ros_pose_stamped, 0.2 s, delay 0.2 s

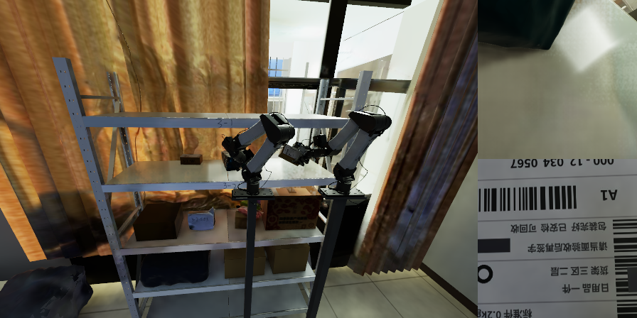R 306 -90 108, 75 54 -39, 65 -46 60, 82. L 225 241 93, 70 -43 -57, 5 -77 64, 92. Camera -731 337 449, 94 -4 -33, -4 -100 1
right_pose: {position: {x: 0.3062, y: -0.0900, z: 0.1083}, orientation: {x: 0.655, y: 0.518, z: 0.550, w: 0.026}}
right_gripper: {position: 0.0824}
left_pose: {position: {x: 0.2253, y: 0.2412, z: 0.0934}, orientation: {x: 0.873, y: 0.150, z: 0.348, w: 0.307}}
left_gripper: {position: 0.0917}

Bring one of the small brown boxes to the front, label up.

right_pose: {position: {x: 0.3087, y: -0.1002, z: 0.0928}, orientation: {x: 0.785, y: 0.388, z: 0.482, w: 0.009}}
right_gripper: {position: 0.0771}
left_pose: {position: {x: 0.2124, y: 0.3114, z: 0.0948}, orientation: {x: 0.900, y: 0.066, z: 0.414, w: 0.120}}
left_gripper: {position: 0.0922}
